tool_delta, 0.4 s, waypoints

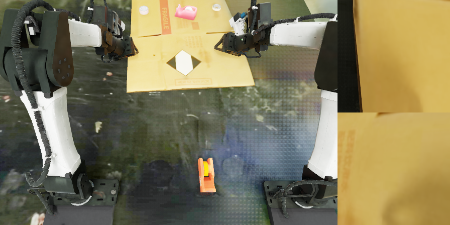R 227 553 590, -48 72 50, 87 45 18, 46. L -146 563 570, 35 77 53, 92 -40 -3, 46. Camera 596, 1 89 46, 100 -2 0

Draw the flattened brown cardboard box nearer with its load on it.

R434503467501493507499 L438531481484491502499
